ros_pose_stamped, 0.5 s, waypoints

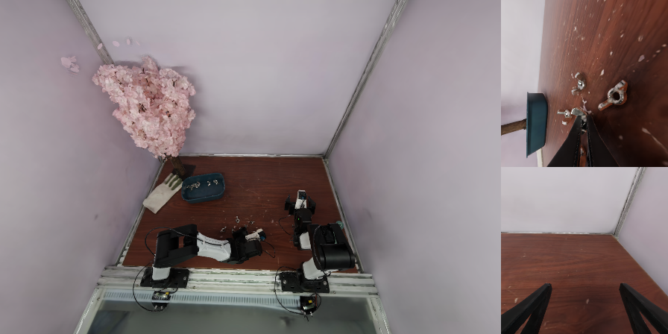R 363 -318 111, 97 -13 -22, -12 -99 7, 93. L 220 -33 18, 81 -7 -58, -57 -30 -77, 8. Camera -101 -86 930, 63 3 -77, 3 -100 -1
right_pose: {position: {x: 0.3627, y: -0.3179, z: 0.1108}, orientation: {x: 0.782, y: -0.024, z: 0.619, w: 0.066}}
right_gripper: {position: 0.0927}
left_pose: {position: {x: 0.2202, y: -0.0331, z: 0.0185}, orientation: {x: -0.707, y: 0.537, z: -0.388, w: 0.247}}
left_gripper: {position: 0.0082}

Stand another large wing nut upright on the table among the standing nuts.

right_pose: {position: {x: 0.3628, y: -0.3178, z: 0.1111}, orientation: {x: 0.782, y: -0.024, z: 0.620, w: 0.066}}
left_pose: {position: {x: 0.2137, y: -0.0362, z: 0.0125}, orientation: {x: -0.708, y: 0.546, z: -0.380, w: 0.236}}
left_gripper: {position: 0.0232}
